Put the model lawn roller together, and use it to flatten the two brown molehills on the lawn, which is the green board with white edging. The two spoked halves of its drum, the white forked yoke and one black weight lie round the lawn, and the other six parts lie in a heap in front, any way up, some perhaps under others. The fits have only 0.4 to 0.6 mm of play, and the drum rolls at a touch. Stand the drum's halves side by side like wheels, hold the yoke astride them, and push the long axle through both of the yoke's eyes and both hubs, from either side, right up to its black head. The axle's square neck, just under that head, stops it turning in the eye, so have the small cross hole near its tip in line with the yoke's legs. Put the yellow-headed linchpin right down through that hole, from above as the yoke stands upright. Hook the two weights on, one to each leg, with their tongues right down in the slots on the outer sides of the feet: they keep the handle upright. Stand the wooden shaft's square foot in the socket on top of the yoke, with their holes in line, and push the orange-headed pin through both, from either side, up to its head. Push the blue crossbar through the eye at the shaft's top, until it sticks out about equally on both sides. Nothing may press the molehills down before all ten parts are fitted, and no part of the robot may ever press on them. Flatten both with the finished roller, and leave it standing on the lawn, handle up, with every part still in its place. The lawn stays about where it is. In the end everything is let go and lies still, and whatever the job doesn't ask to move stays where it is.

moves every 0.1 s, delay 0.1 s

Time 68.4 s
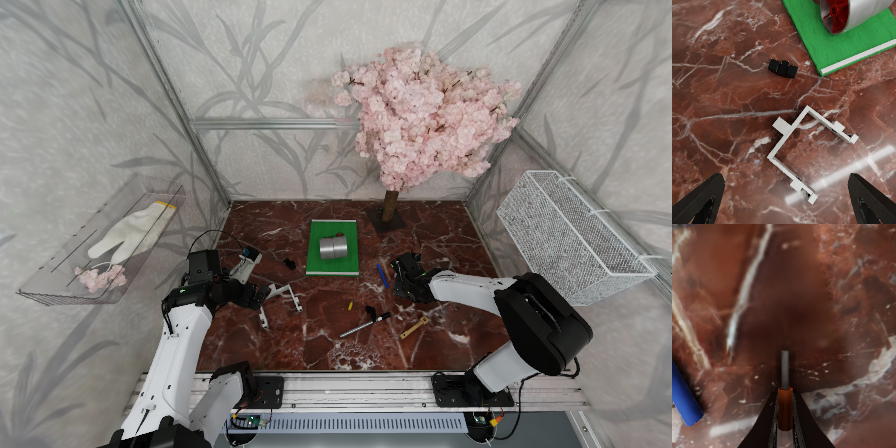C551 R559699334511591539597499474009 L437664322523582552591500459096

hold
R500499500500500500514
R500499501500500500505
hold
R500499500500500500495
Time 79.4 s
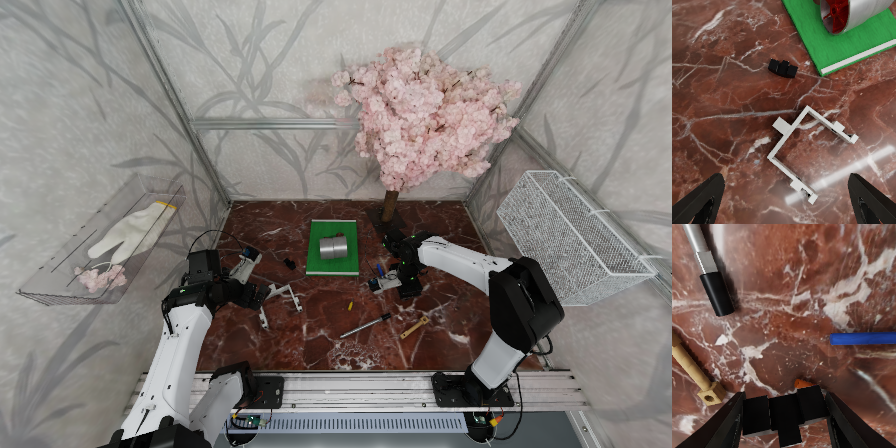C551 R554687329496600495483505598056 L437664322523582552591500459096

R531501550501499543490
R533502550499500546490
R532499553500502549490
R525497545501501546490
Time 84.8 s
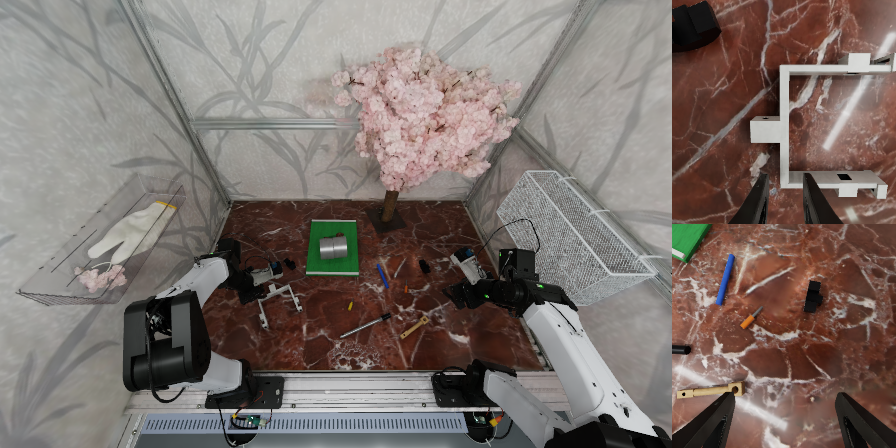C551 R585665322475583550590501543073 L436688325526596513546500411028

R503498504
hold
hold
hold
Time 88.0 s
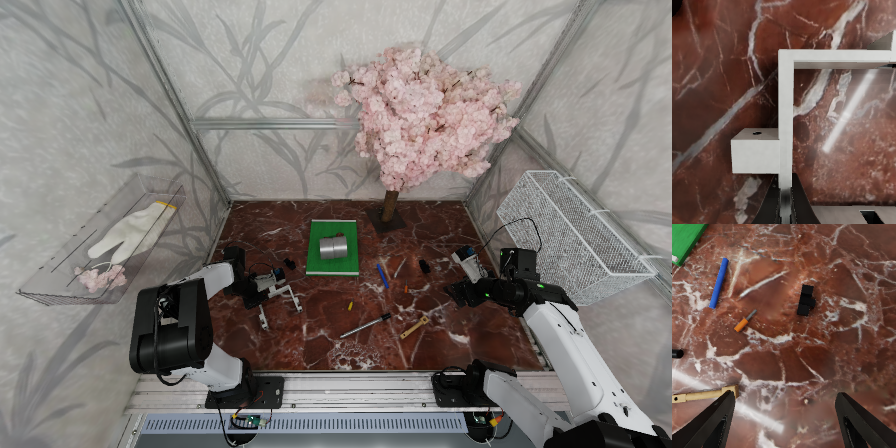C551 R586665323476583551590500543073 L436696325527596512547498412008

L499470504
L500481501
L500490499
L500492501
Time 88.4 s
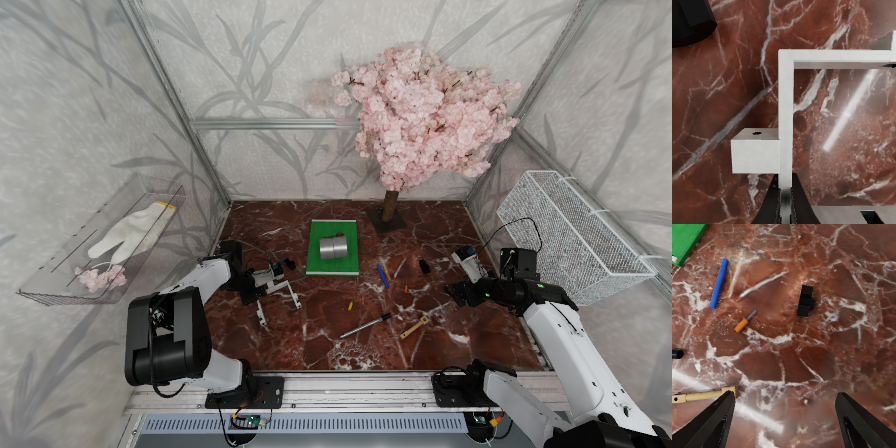C551 R586664323476583551590500543073 L436691325526596513547499412008

L500492503
L499491504
L499492505
L499493505
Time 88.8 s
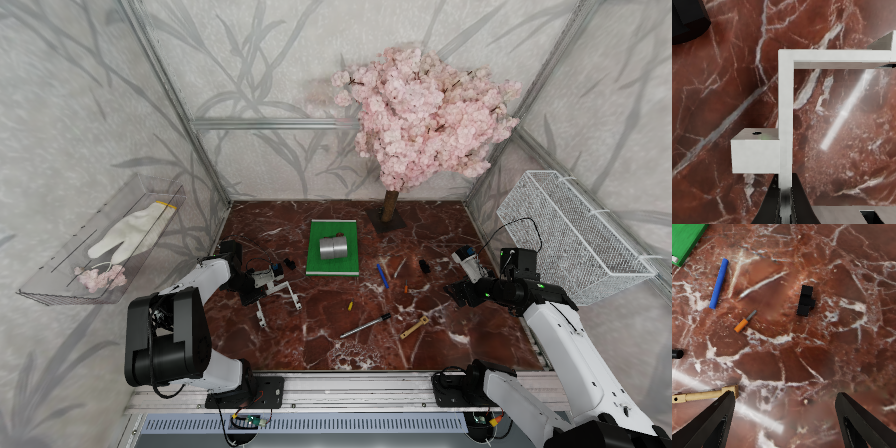C551 R586664323476583551590500543073 L436690326526596514547500412008

L500496503
hold
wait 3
L503491504
L506483507
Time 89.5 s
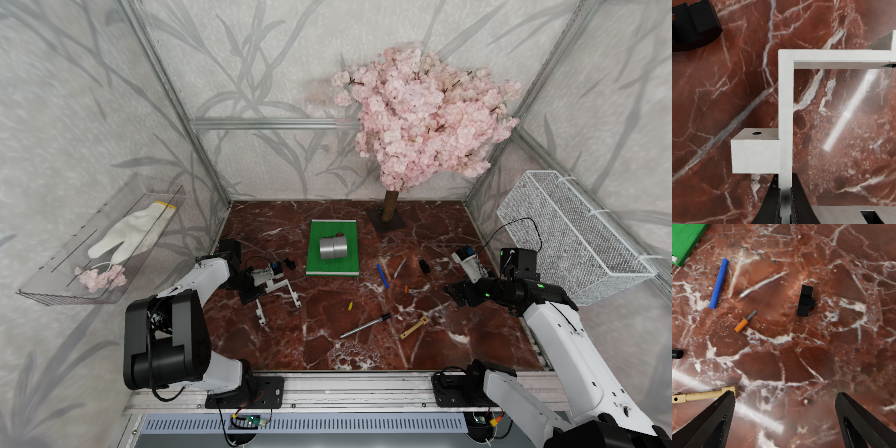C551 R586664323476583551590500543073 L436689326526595514547500412008

L518474522509504502493
L529471533516507504493
L539470543521508506493
L541469553524508506493
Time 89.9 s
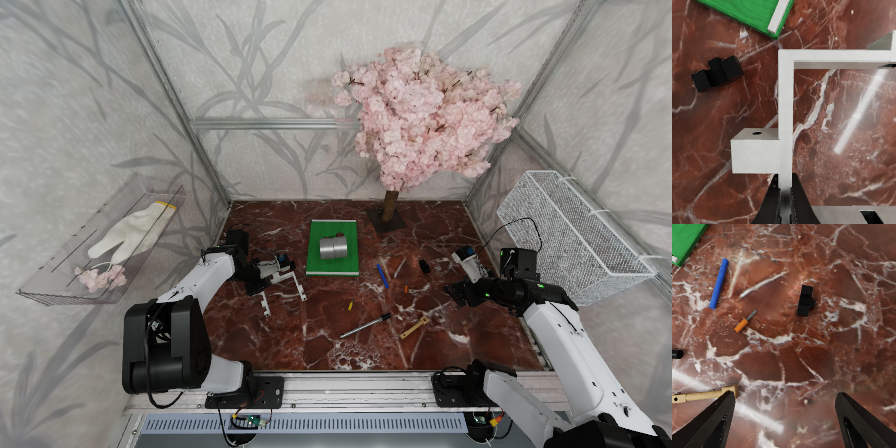C551 R586664323476583551590500543073 L447679335525594525537514408008

L540467561526506506493
L538466565526505506493
L538468567525505506493
L539472568524505506493
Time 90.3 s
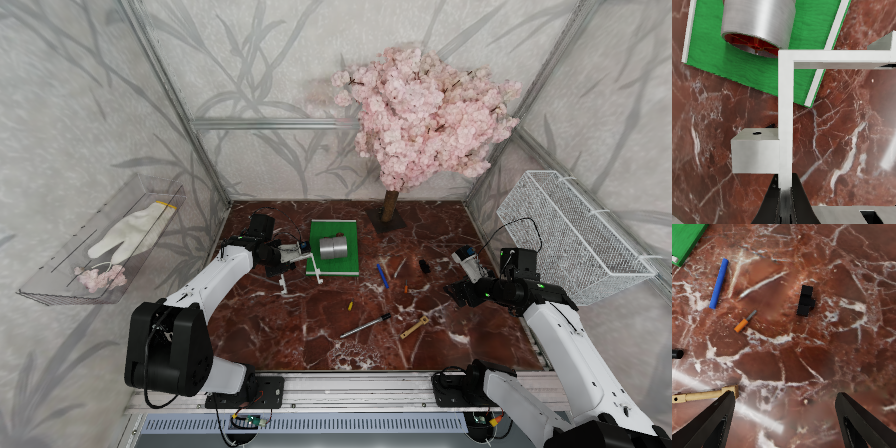C551 R586664323476583551590500543073 L462667352524586544525539411008

L539472567525505506493
L539470567526505506493
L539468567528506507493
L539467567530507507493
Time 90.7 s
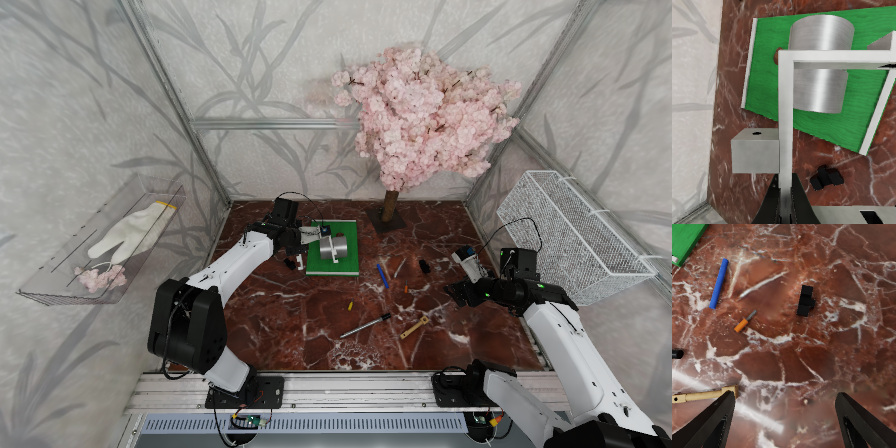C551 R586664323476583551590500543073 L474660367524578558517556419008

L534473560528506507493
L529479554525505506493
L518491541518503504493
L510500531513501502493
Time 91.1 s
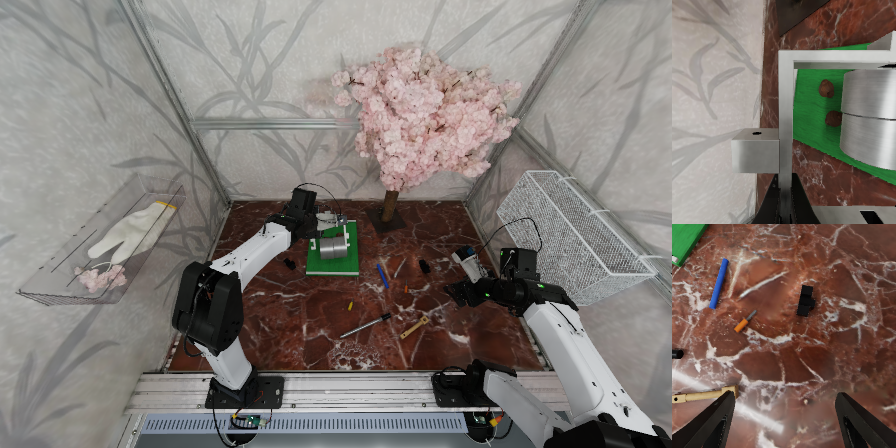C551 R586664323476583551590500543073 L484655380525566571507572430008

L503502521509499501493
L501501517508499501493
L501501513506499501493
L501502512505499501493
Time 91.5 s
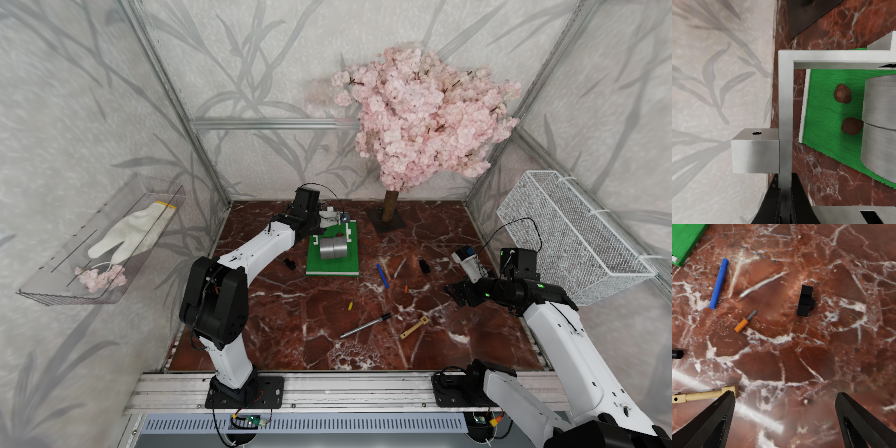C551 R586664323476583551590500543073 L485654383524563573507574434008

L501504511505499501493
L501504511504499500493
L501504509504500500493
L501503506
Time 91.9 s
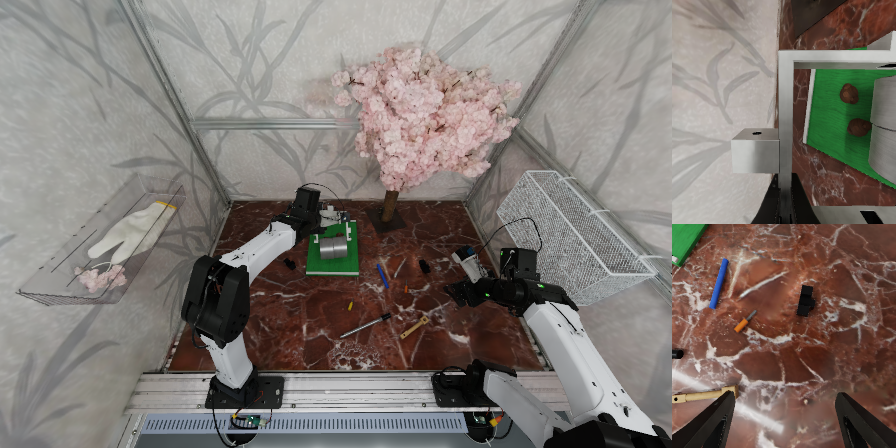C551 R586664323476583551590500543073 L485655385524561575507576436008

L500501503
hold
L499502500
L499502499
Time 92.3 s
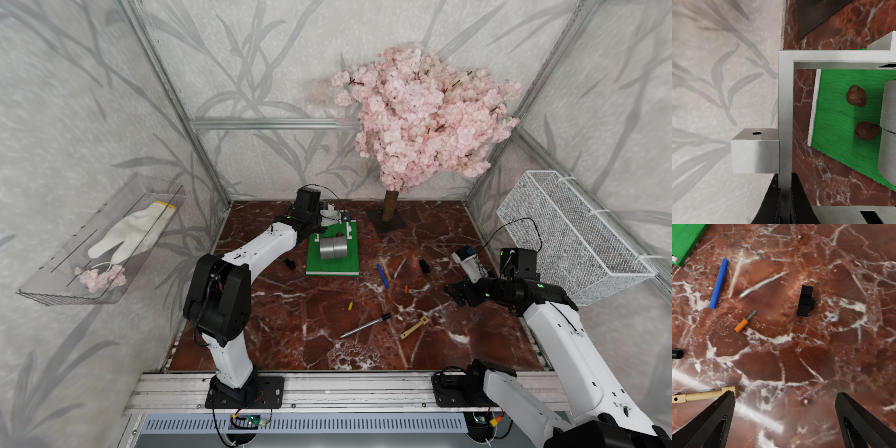C551 R586664323476583551590500543073 L485655386524560576507578437008

L499502499
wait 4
L500505500
L500510500
L500515500
L501517501
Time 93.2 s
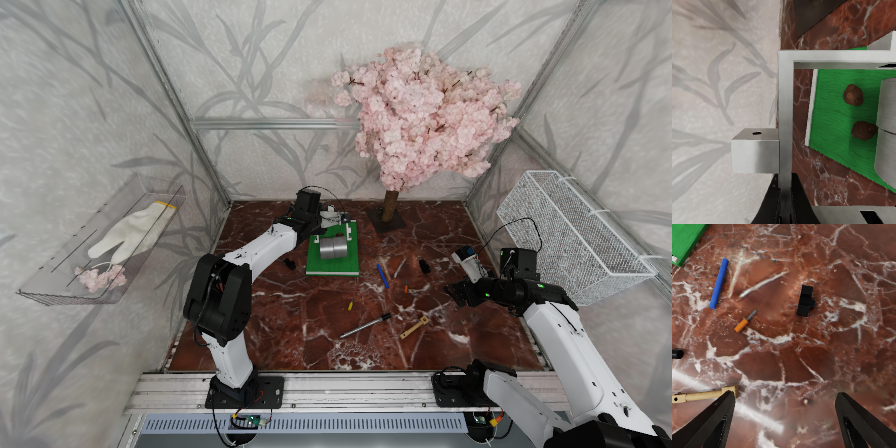C551 R586664323476583551590500543073 L485659385524561575506577436008

L501511502
L502504503
L501498503
L501496502
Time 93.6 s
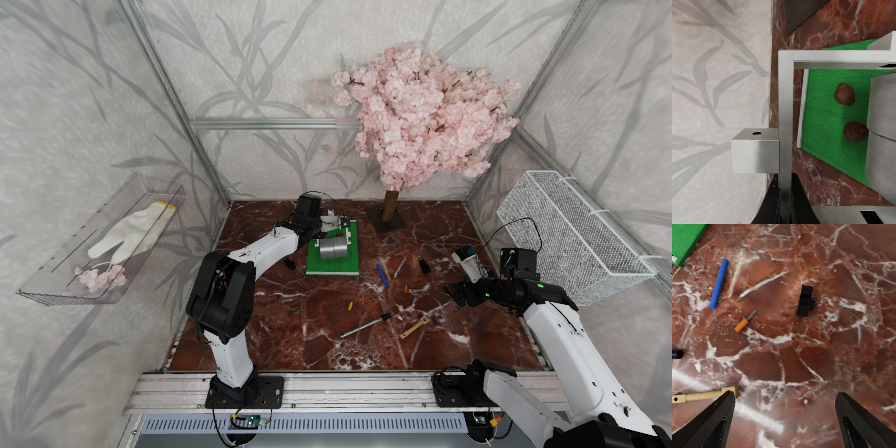C551 R586664323476583551590500543073 L485661385524561575506576436008

L501497502
L501497501
L501498501
L500498501
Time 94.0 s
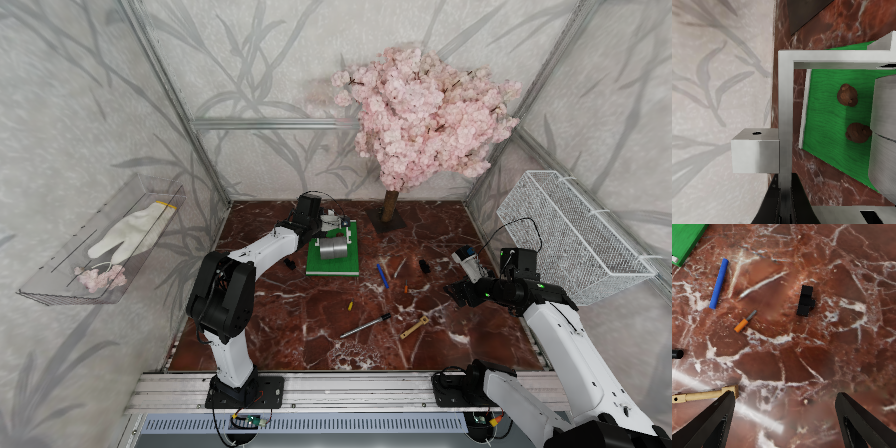C551 R586664323476583551590500543073 L485661386524561576506577436008

hold
hold
L501497495507500501493
L501494491514500501493
L500490486521499502493
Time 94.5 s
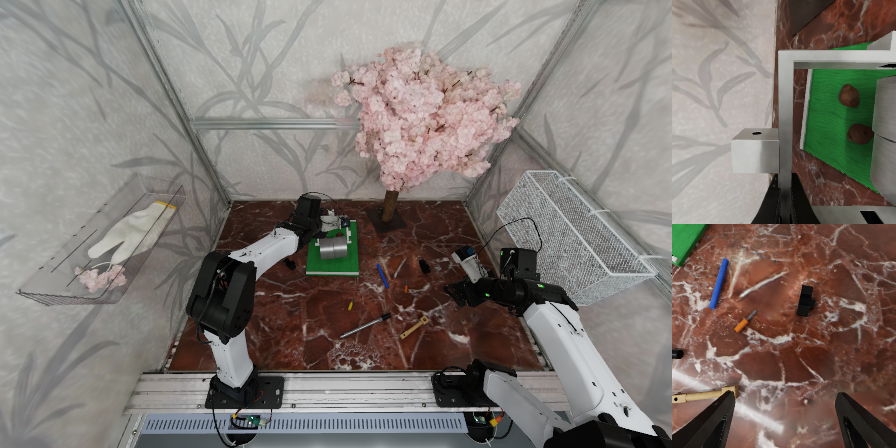C551 R586664323476583551590500543073 L485666383524559577505579438008

L501473486529499502493
L500460490535498501493
L498457492538498499493
L498459492539497499493
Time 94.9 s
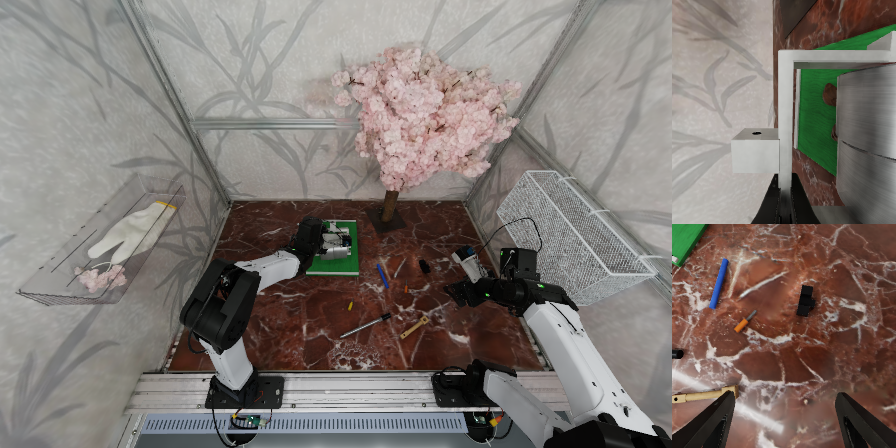C551 R586664323476583551590500543073 L486668377524544587500589455008

L498460490539497498493
L498468490538496498493
L497480490537496498493
L497496494527497498493
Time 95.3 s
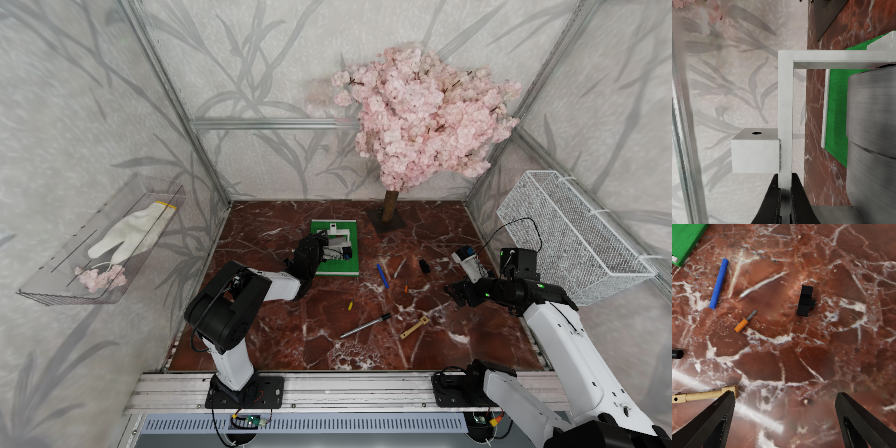C551 R586664323476583551590500543073 L487666372524516596498599484008

L497501497519497497493
L497494501515498496493
L497498500510498496493
L498500500507498497493
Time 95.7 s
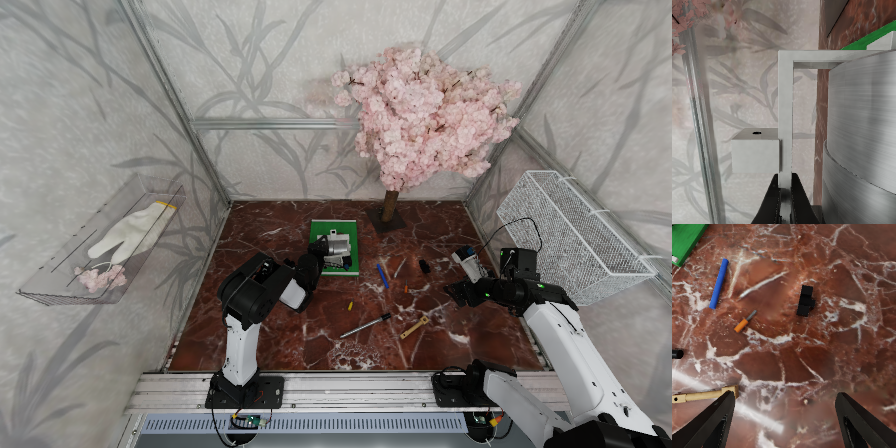C551 R586664323476583551590500543073 L487672372524504597498600496008

L498500500505498497493
L498497500504498498493
L499496500503499498493
L499496500
